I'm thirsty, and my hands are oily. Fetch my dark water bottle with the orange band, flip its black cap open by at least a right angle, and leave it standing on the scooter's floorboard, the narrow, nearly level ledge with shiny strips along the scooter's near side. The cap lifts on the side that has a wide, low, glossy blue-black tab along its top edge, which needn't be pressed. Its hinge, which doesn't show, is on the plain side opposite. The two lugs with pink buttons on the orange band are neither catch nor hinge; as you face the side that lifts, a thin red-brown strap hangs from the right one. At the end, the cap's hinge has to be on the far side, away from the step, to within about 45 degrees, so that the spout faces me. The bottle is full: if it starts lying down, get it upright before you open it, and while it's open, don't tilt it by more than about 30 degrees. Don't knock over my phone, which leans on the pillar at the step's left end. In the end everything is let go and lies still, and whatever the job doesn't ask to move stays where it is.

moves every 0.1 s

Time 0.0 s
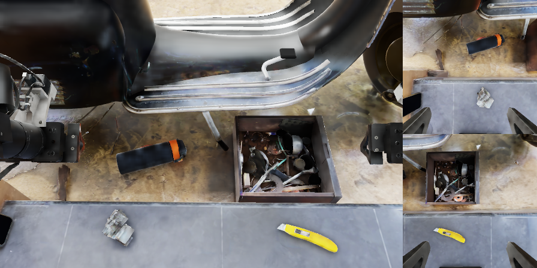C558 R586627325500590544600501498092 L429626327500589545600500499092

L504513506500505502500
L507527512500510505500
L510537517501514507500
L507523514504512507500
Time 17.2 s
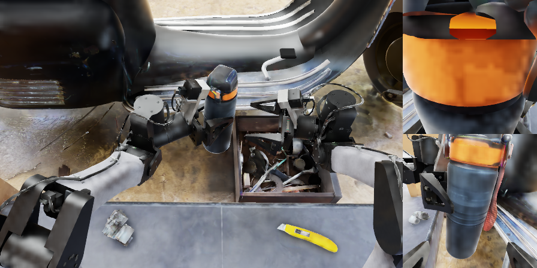C558 R525649357402502518518500598092 L511644362587510549550491414073

R500502503 L500477503513498495490
R500504502 L500475502512499495490
R500505501497501500500 L500476501511500496490
R500504501 L500481500509501497490
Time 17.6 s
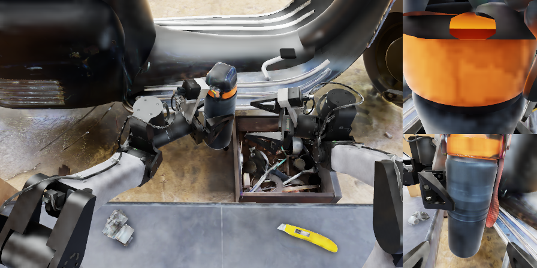C558 R525650358402502518518500598092 L511641362586505551551495414073

R500503501 L500485500507501498490
R500501500 L500489500505501498490
R501501500 L500493500503501499490
L500496500
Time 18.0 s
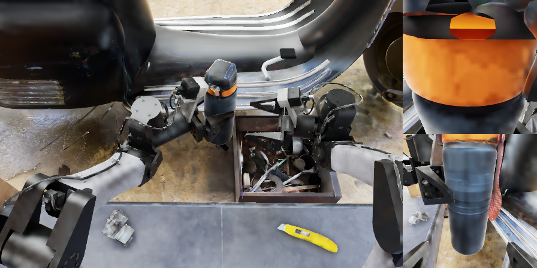C558 R525650358402502518518501598092 L511638362586501551551498414073

hold
hold
hold
R489502501
R478503503
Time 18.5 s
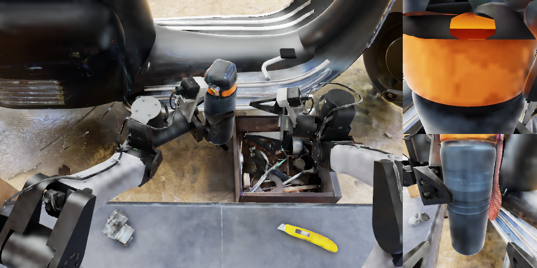C558 R524650358402502518518502598092 L511638362586501551551498414073

R470504504499500500500
R469502507
R481497509503502500500
R484492511505503501500
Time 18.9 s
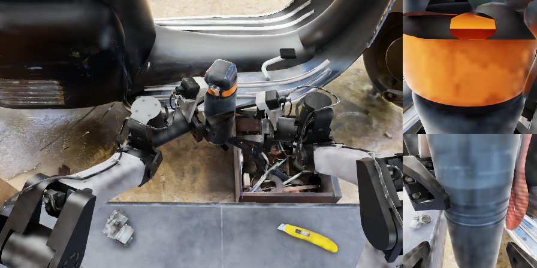C558 R515654357401504516517508598092 L511638362586501550550498414073

R486490511506502501500
R485491510506501501500
R486491509506501501500
R488491509506501501500
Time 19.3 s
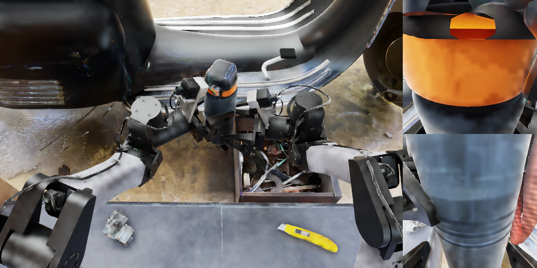C558 R510654359402505517518508598092 L511638362587501550550498413073

R490490509506501501500
R491490508506501501500
R492490507506501501500
R491491506505501501500
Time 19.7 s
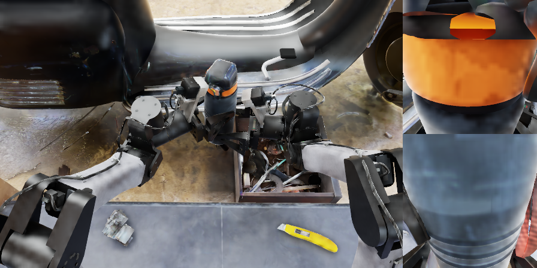C558 R507654359402505518518508598092 L511638362587501550550498413073

R491491507505501501500
R493491507505501502500
R496491506506501502500
R498490506506500502460
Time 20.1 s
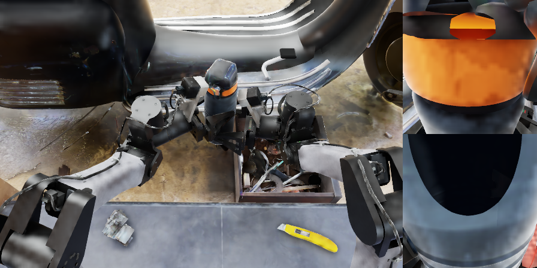C558 R505655360402505519519509598084 L511638362587501550550498413073

R499489505506500501460
R498488502506499501460
R498488502506499501460
R499489502506499501460
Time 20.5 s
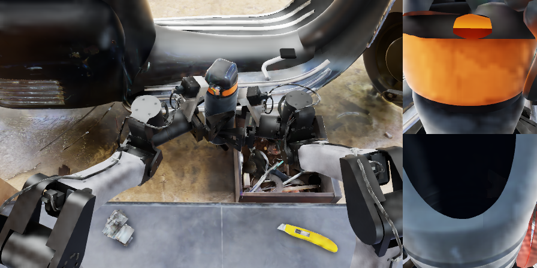C558 R505655361402505520520509598076 L511638362587501550550498413073

R499490502506499501490
R499491501505499501490 L499502500
R499492500505499501490 L499503499
R499493500504499501490 L499504499
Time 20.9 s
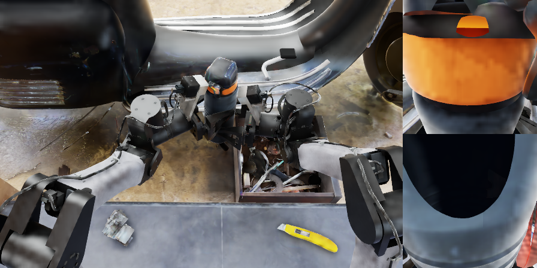C558 R505654361402505520520508598076 L511637363587500550550499413073

R499493500504499501490 L500504499
R499494500504499501490 L499504499
R500495499503499501490 L500505499
R500495499 L500506499
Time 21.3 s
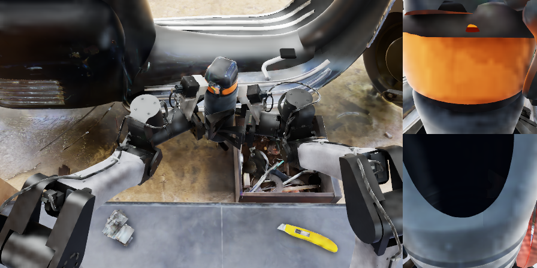C558 R505653362402504519520506598076 L511637363587500550550501413073

R500496499 L500506499
R500496499 L500506499497500500490
R500496499 L500506499497500500490
R500497499 L500506499497500500490
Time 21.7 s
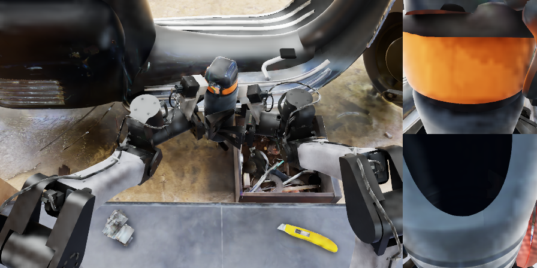C558 R505653362402504519520506598076 L511636363587499550550501413073

R500497499 L500506499497500501490
R500497499 L500506499497500501490
R500497499 L500507498497500501490
R500497499 L500507499497500501490
R500497499 L500506499497500501490
R500497499 L500506499497500501490
R500497499 L500506499497500501490
R500497499 L500506498497500501490
R500497499 L500506499497500500490
R500498499 L500506499497500501517
